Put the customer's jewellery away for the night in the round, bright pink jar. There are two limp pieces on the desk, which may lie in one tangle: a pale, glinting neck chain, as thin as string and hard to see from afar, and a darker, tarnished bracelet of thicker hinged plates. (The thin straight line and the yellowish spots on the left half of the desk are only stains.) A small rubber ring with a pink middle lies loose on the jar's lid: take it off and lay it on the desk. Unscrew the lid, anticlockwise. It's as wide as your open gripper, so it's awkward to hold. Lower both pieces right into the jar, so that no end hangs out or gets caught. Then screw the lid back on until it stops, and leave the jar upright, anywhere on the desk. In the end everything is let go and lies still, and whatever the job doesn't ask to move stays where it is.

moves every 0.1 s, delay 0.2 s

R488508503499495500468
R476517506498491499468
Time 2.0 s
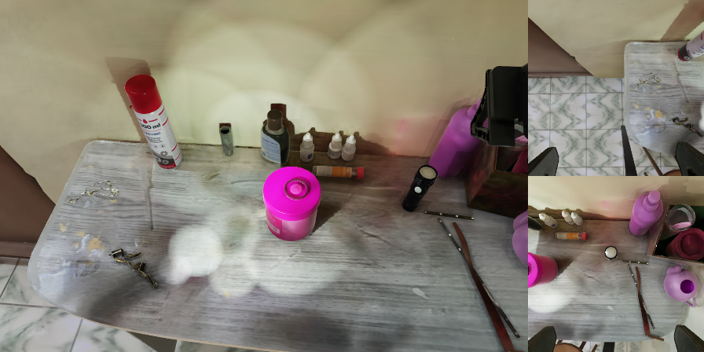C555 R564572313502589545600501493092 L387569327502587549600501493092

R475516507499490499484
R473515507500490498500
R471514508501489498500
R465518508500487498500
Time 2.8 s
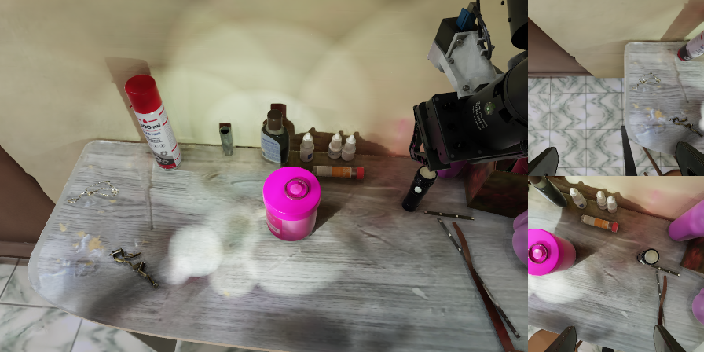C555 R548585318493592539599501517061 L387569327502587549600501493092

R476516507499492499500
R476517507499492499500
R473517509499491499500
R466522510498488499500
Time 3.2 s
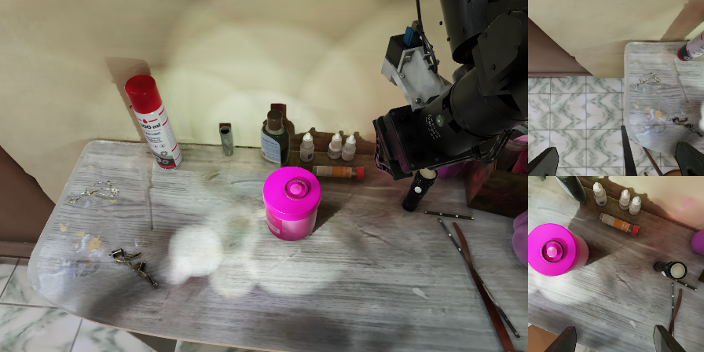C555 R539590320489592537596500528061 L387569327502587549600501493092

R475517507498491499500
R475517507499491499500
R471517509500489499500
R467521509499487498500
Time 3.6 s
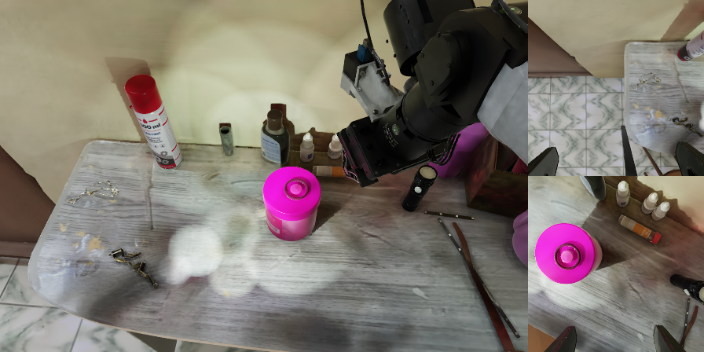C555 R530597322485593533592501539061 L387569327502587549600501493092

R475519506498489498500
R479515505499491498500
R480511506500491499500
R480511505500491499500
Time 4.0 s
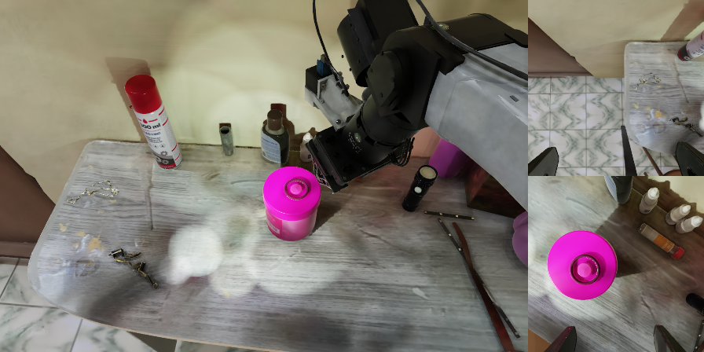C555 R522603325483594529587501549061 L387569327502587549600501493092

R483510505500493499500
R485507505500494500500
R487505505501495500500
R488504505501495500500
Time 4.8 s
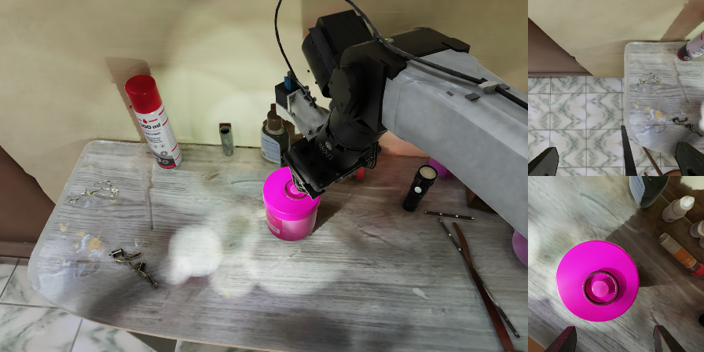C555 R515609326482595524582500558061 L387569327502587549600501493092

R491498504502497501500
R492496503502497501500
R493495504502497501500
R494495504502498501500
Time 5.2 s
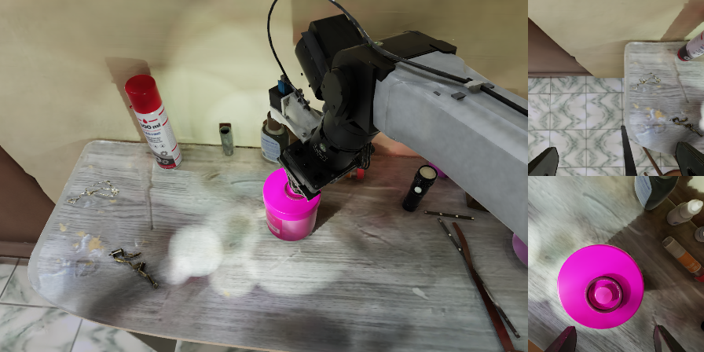C555 R513611327482595524581500559061 L387569327502587549600501493092

R494495504502498502500
R494495504502498502500
R495495504
R495495503
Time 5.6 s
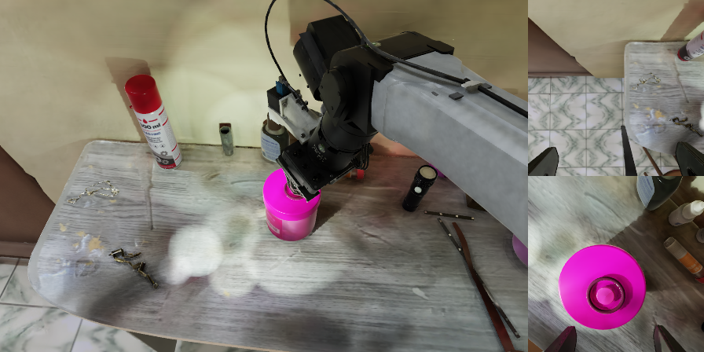C555 R513611327482595524580500560061 L387569327502587549600501493092

R496495503
R498496502
R499498501
hold
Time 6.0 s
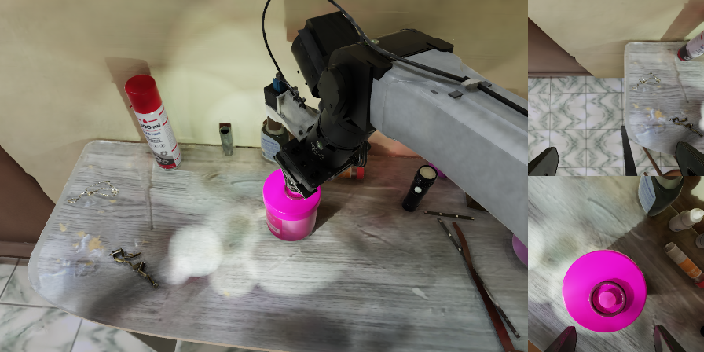C555 R512610328481595525579500561061 L387569327502587549600501493092

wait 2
R497507502
R494513503
R495515500
R498520495497501498500
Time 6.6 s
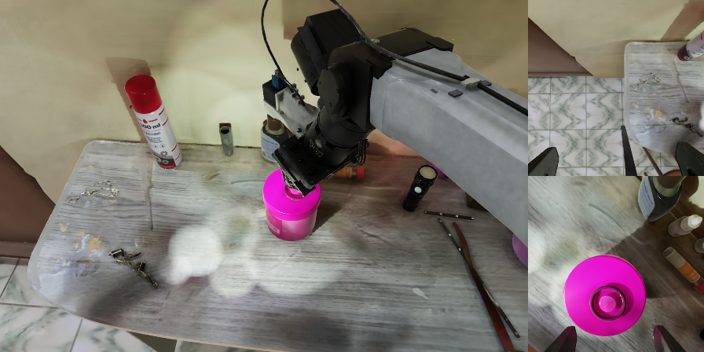C555 R511609329479594527579500562061 L387569327502587549600501493092

R501522493496502498500
R503524491495503497500
R505525490495503497500
R505524491496503497500
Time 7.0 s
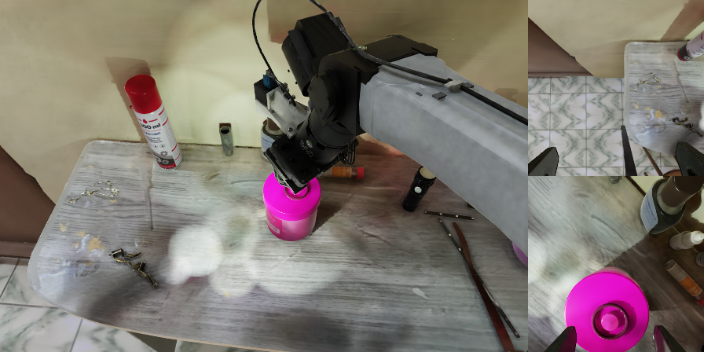C555 R508611331478593529578499563061 L387569327502587549600501493092

R506523491496503497500
R506523491495503497500
R506521491495503497500
R506518491495503497500
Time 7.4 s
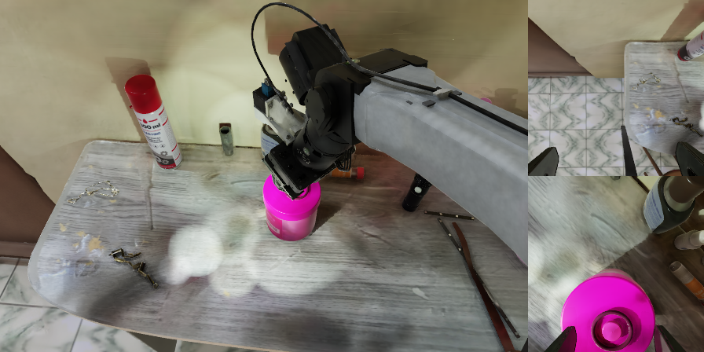C555 R507614331478593529578499563061 L387569327502587549600501493092

R507515490496503497500
R506514491496503497500
R507514491496503497500
R507513491496503497500
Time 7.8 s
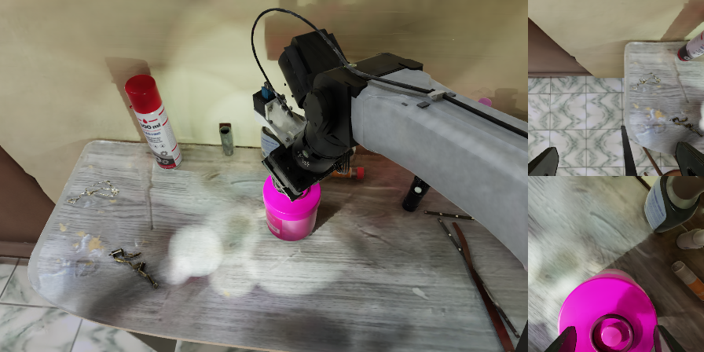C555 R507616331478593528578500562061 L387569327502587549600501493092

R506511493497502497500
R504506496498501498500
R503503498
R502502499
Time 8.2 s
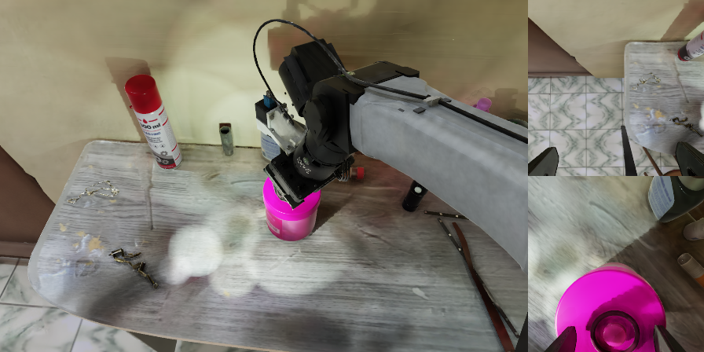C555 R508619329479594526579501561061 L387569327502587549600501493092

R502502499
R501501499
hold
hold
hold
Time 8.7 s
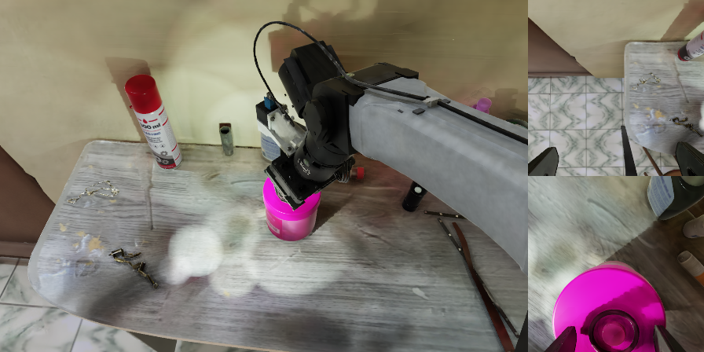C555 R508619329480595525579500561061 L387569327502587549600501493092

R500500500500500500467 L513507500503504498500
R500500500500500500467 L527515500505508496500
R500500500500500500484 L527513497505508495500
R500500500500500500491 L533510495507509493500
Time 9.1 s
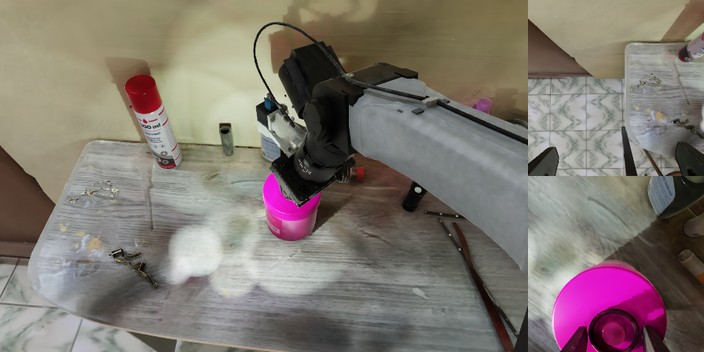C555 R509619329480595525579500561041 L388571327503587550600501492092

R500500500500500500491 L537510497509510492500
R500500500500500500491 L543515495508512491500
R503491497 L544517495508512491500
R506482493 L544517495508511491500
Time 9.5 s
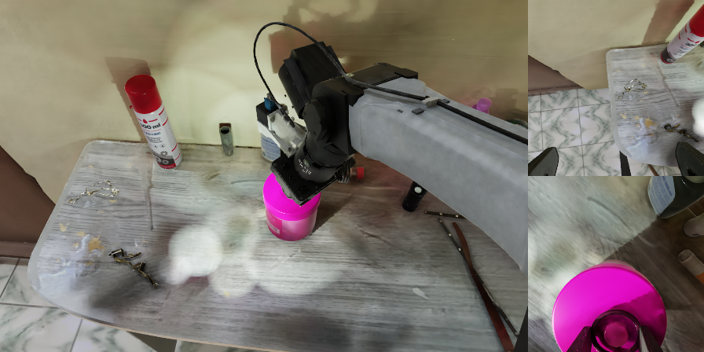C555 R509619329480595525579500561037 L398577328512583555598498481092

R508473492 L544517494507511491500
R515474486504500501490 L542517494506511490500
R520476483507500503490 L541517494506511490500
R527482476507500503490 L541517494506511491500
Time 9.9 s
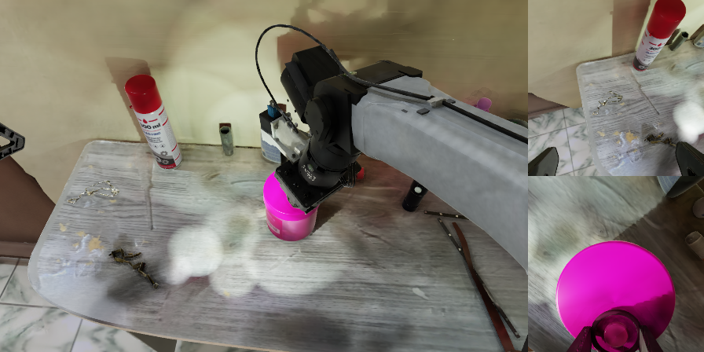C555 R511619324483597519579502561037 L411584328526576560594494467092

R522489481505499502490 L530511493504508493500
R520494479504498501490 L529510494504508493500
R522496475503498502490 L533511496506509492500
R527495469503498502490 L539515494507512492500
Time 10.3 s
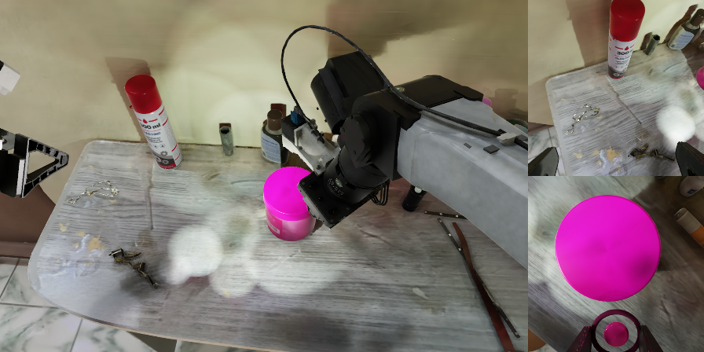C555 R518615317483596523580500560037 L423591328537570561589491456092

R519493479503498503490 L529512492503509493500
R515502481503497503490 L527511492503508494500
R515514480503497503490 L530509495505509493500
R518520476503497503490 L534514494505511493500
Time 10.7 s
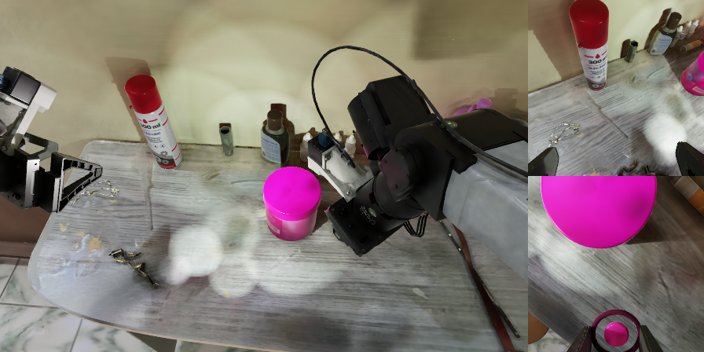C555 R526616308483596524581499559037 L432596328547563562584490447092

R512525484504497503490 L527514494502509494500
R505530492504497503490 L521513493500507496500
R501534495502497503490 L517509494500505496500
R500524496501497502490 L514504495500504497500
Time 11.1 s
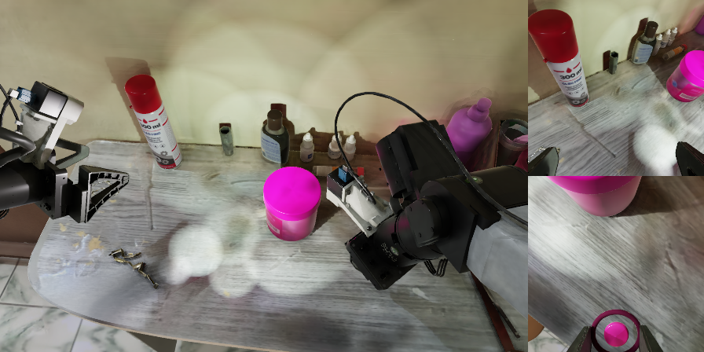C555 R532625301483595525581499559037 L441600328556556561578489439092

R499520498501498502490 L509503496499503498500
R498519501501498503490 L506501497499502498500
R499519499501498503490 L505500497500502498500
R499516499500498502490 L505500496500502498500
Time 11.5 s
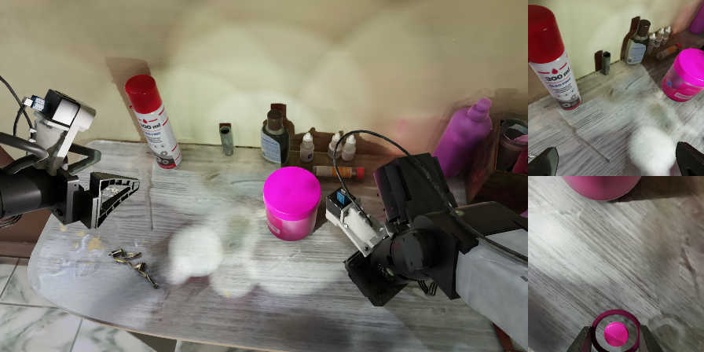C555 R532635300483595525580499560037 L444602327558555560576489436092

R498512500501498502490 L505500496
R498509501501499503490 L504499497
R498508500501499503490 L503498498
R498507501501499503490 L502499499
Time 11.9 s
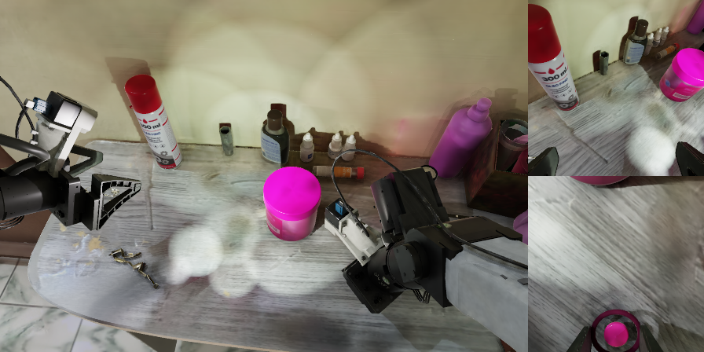C555 R533641299483595524580499560037 L445602327559554560576488436092

R498507501501499502490
R499506501501499502490
R499504501502499502490
R498501502502499502490
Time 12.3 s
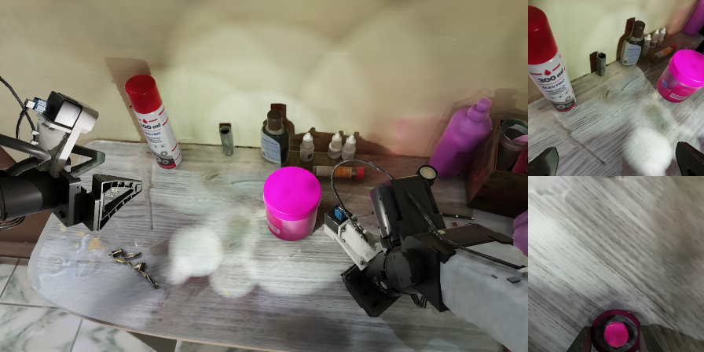C555 R533644299483595524580499560037 L445602327560554559575487435092

R498499502502499502490
R498498503502499502490
R498498503502499502490
R498498502502499502490
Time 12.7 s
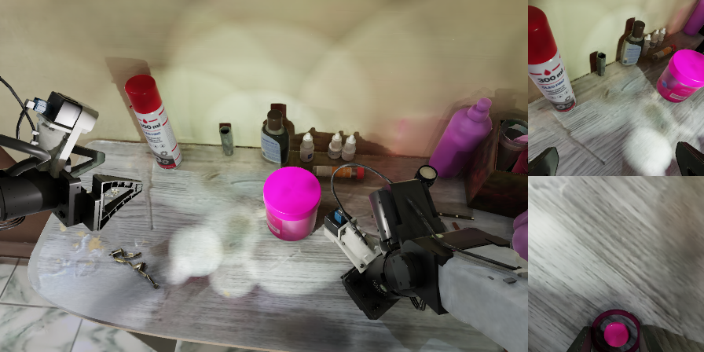C555 R533645299483595524580499560037 L445602327560554559575487435092

R499498501
R499498501
R499498501
R499498501
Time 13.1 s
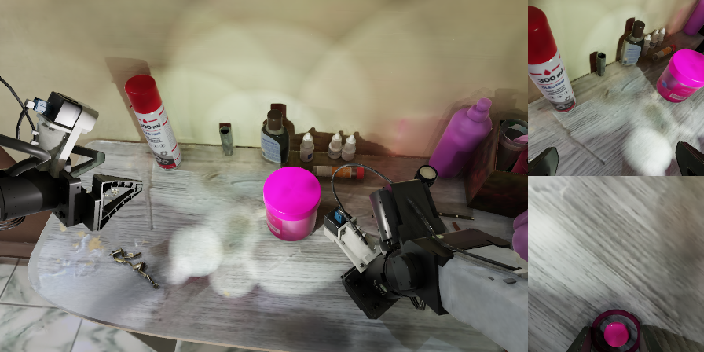C555 R533645299482595525580500560037 L445602327560554559575487435092

R499498501
R500498501
hold
hold
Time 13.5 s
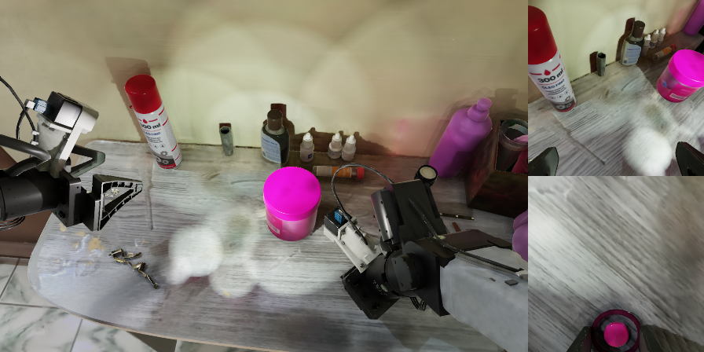C555 R532645299481595525579500561037 L445602327560554559575487435092

hold
hold
R500500500500500500540 L513506498502504499500
R500500500500500500540 L526513497504508498500
R500500500500500500539 L526519496503508499500
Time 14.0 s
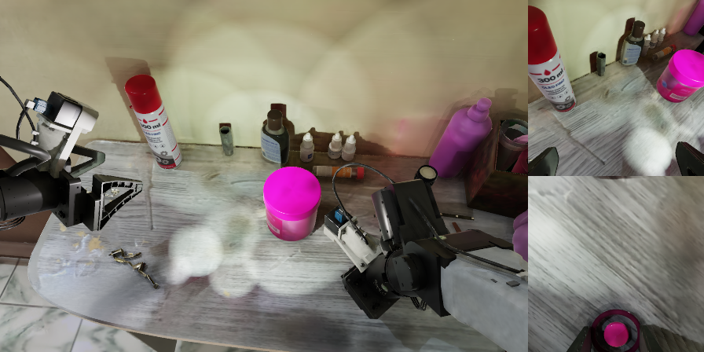C555 R532645299481595526579500561045 L446602327561553559575488435092

R499489502499500500517 L527528495501509501500
R497478504499499500508 L530527495503510501500
R495466509 L535528494504511500500
R493466518505499502500 L524525494501509502500
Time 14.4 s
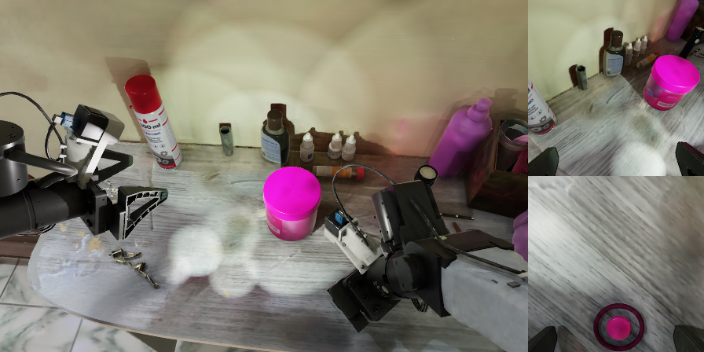C555 R533644297481596522579501561091 L456605326569545557567489427092

R486467523505499502500 L524526494501509502500
R480468525503499501500 L529523496504510500500
R475465530 L536528494505512501500
R481474524 L525528493502510503500
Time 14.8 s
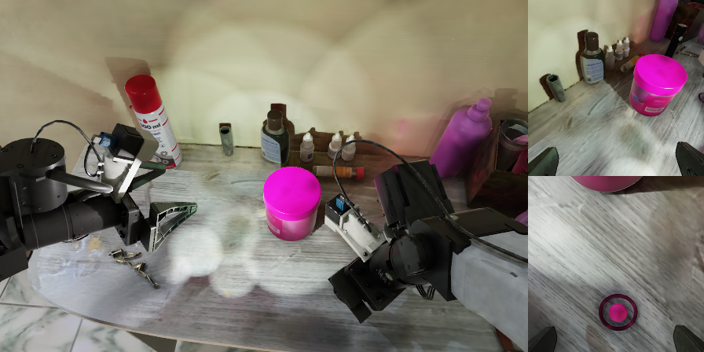C555 R531636300480595523579501562091 L466610325576540552559492420092

R481480524 L524528495503509502500
R478484526 L528526499505510498500
R473482532 L533535498504511498500
R480485526501503499500 L523531497502509501500
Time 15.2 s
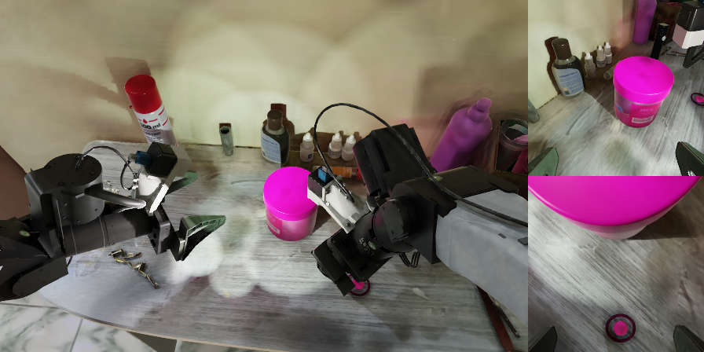C555 R525629307478595524577502563091 L476616324582534546550496414092

R485489520501503499500 L521525500502508499500
R489491515500503498500 L521515506505507495500
R489492514500503498500 L522519507504507495500
R490492514501502498500 L519520506502506497500
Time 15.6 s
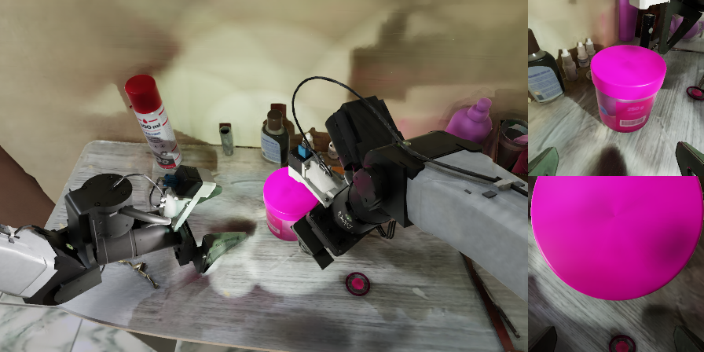C555 R519625313478595524578502563091 L483625323587529540543498410092

R492493512501502498500 L517515505502505497500
R493494511 L514509505502504497500
R495495509 L512509504501504497500
R496495508 L511508504501503498500
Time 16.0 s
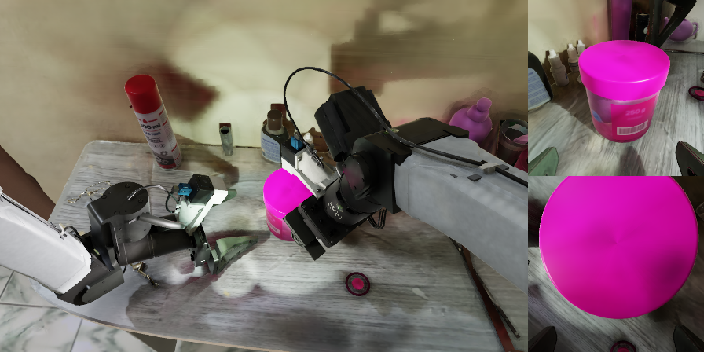C555 R517624316478595524578502562091 L488631324590524537538498408092

R496495507 L511509505501503498500
R496495507 L511509505501502498500
R496496507 L511509505501503498500
R496496507 L509508505
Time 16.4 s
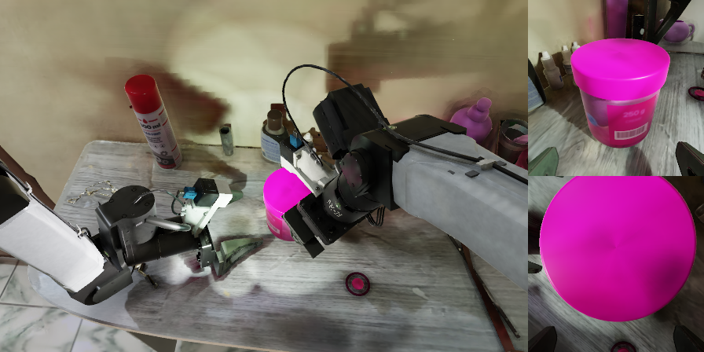C555 R517624316478595524578502562091 L490633324591521535536499407092

R497497505 L507506504
R499498503 L505503504
L505503504
L505503504
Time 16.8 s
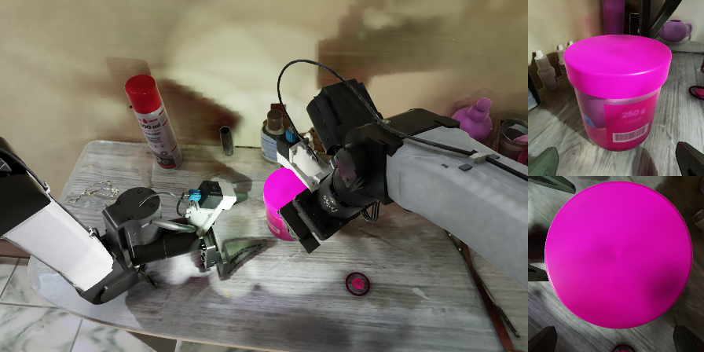C555 R515623318479595524579501562091 L491634325592520533534499406092

L504503505
L503503503
L501501502
hold
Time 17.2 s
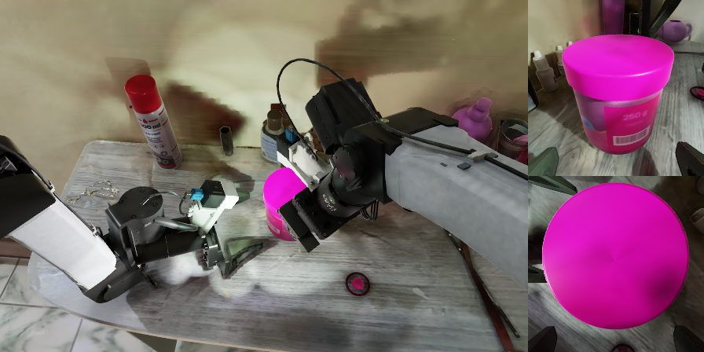C555 R515623318480595525579501561091 L492635325592520533533499406092

hold
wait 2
R494501507 L507506502501499496500
R489501513 L513510503502499494500
R490501512 L511514502500498496500
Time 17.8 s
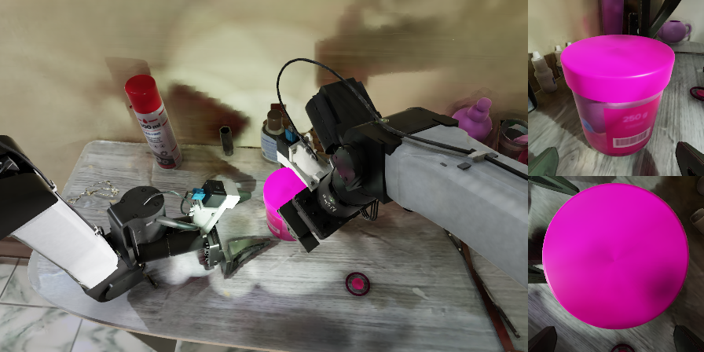C555 R515623318480595524579501561091 L493634326593518532533499406092

R493501510 L512509501
R495500509 L513501504500498498500
R495500508 L513498506500498497500
R495500507502501501500 L510503504
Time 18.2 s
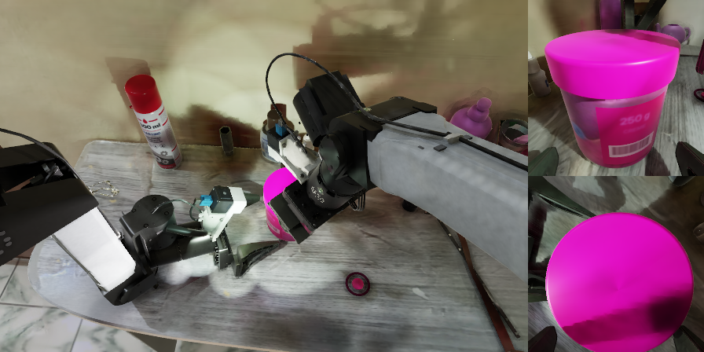C555 R512624321480595523578501562091 L497638326594513532532499405092

R495499507 L508503503
R496499507 L509501503500498499500
R496500507 L509502503
R496500507 L508504503
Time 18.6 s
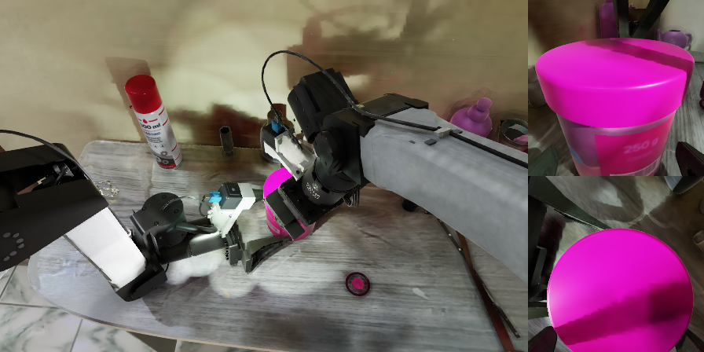C555 R511624323480595524579501562091 L501637328594510532532499405092

R497500506 L505504502
R498499505 L503504501
R499499504 L501504500
R499499504 L501504500
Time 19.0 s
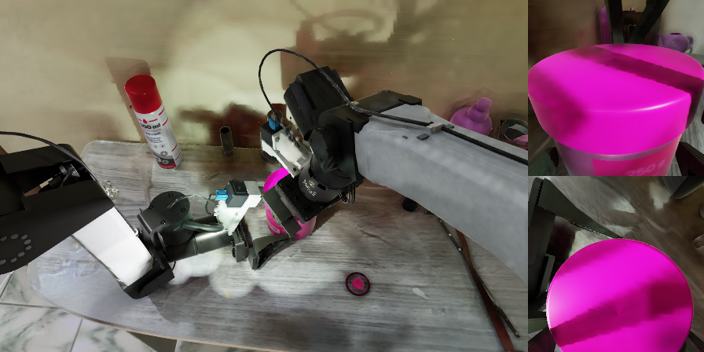C555 R510624324480595524579501562091 L503637329594509532532500405092

R499499503 L501504500
R499499503 L501504500
R499500502 L501503500
L500502500
hold
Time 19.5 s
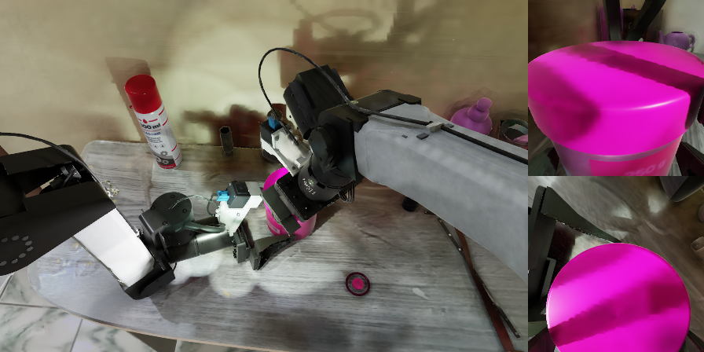C555 R510624325480595525579501561091 L503637328594510533533500406092

hold
hold
hold
R500500500500500500460 L500500499500500499460
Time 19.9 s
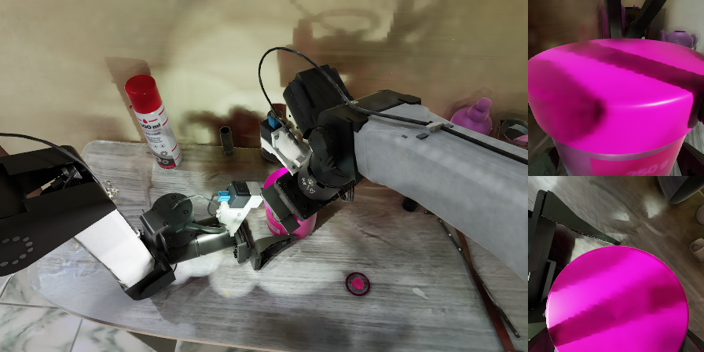C555 R510624325480595525579501561091 L503638329594510534534499406092

R501500500500500500460 L500500499500500499460
R501500499500500500460 L500500500500500499460
R501500499500500500460 L500500500500500500460
R501500499500500500460 L500501500500500500460
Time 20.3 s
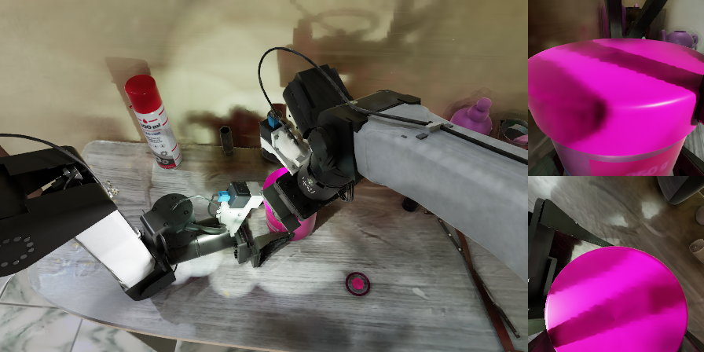C555 R510624325480595525579501561088 L503638329593510534534499406081

L500500500
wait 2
R501500500500491500490
R502500501500483500490
R503500502500475499490
R502500502500469499490
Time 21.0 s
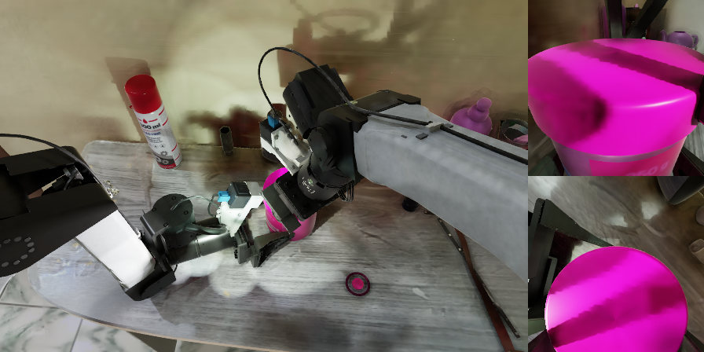C555 R510624325479595525578501562088 L503638329593510534535499406081

R502500502500466500490
R502500502501465500490
R502500503501465501490
R501500503501466501490
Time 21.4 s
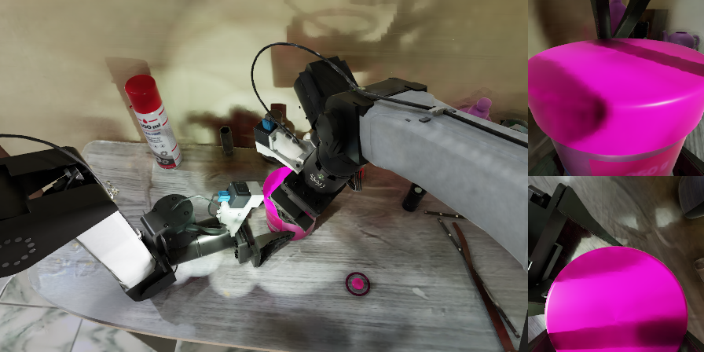C555 R510624326474595519561501579088 L503638329593510535535498406081

R501500503501466501490
R501500503501467502490
R500500504501467502490
R499500504501467503490
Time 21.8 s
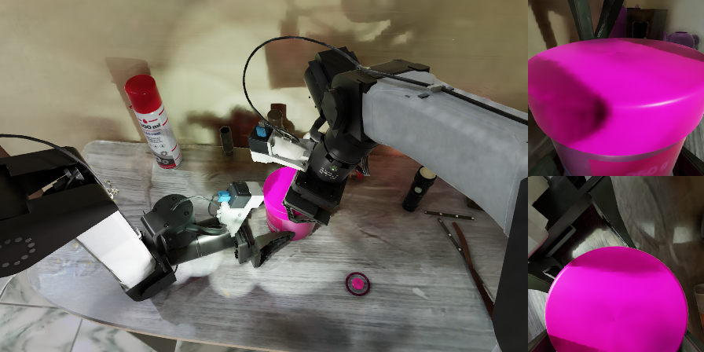C555 R511624327470595510534501594088 L503638329593510535535499406081

R499500505501468503490
R499500505501468503490
R498500505501468504490
R498500505501468504490
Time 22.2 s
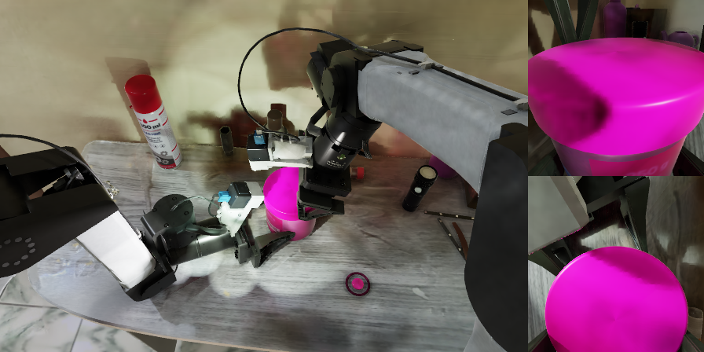C555 R511624329469595499504502600088 L503638329593510535535499406081

R498500505500469504490
R498500505500469504490
R497500505501469505490
R497500505501469505490
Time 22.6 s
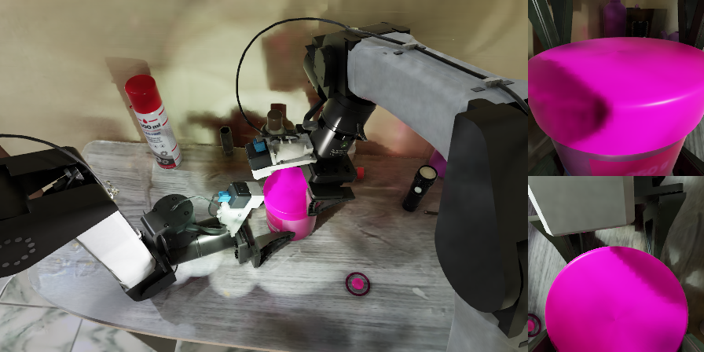C555 R511623330471595489474503596088 L503638329593510535535499406081

R498495504501478504490
R498491502501486504490
R499487502501493503490
R499488501500496503490
